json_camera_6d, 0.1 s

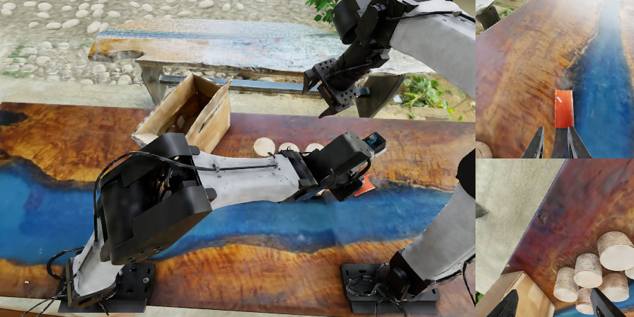R 190 -138 561, -24 32 92, 49 85 -17, 72. L 280 41 550, 77 6 64, 40 74 -55, 26. Camera 580, 1 -46 -89
{"right": {"position": [0.190, -0.138, 0.561], "rotation": [0.836, -0.414, 0.361, 0.495, 0.853, -0.166], "gripper": 0.072}, "left": {"position": [0.280, 0.041, 0.550], "rotation": [0.504, -0.675, -0.539, 0.400, 0.735, -0.547], "gripper": 0.026}}

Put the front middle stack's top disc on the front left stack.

{"right": {"position": [0.190, -0.138, 0.561], "rotation": [0.835, -0.414, 0.361, 0.495, 0.853, -0.166], "gripper": 0.072}, "left": {"position": [0.268, 0.034, 0.526], "rotation": [0.513, -0.667, -0.540, 0.391, 0.742, -0.545], "gripper": 0.026}}
